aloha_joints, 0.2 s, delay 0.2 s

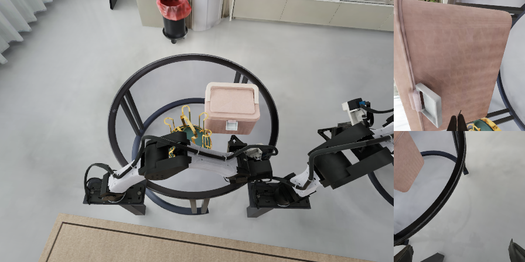R joints -66 82 66 -78 -46 -84, 200 -461 183, 64 34 -69, 34 -93 -14, 91. L joints -84 133 95 -39 -71 13, 205 -134 89, 95 1 -31, -31 -4 -95, 0. Camera -182 8 833, 49 0 -87, 2 -100 1
[-1.470, 2.322, 1.665, -0.675, -1.237, 0.229, 0.00, -1.157, 1.427, 1.150, -1.366, -0.804, -1.467, 0.99]

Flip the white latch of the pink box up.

[-1.472, 2.358, 1.690, -0.677, -1.300, 0.263, 0.00, -1.216, 1.433, 1.216, -1.362, -0.819, -1.546, 0.99]
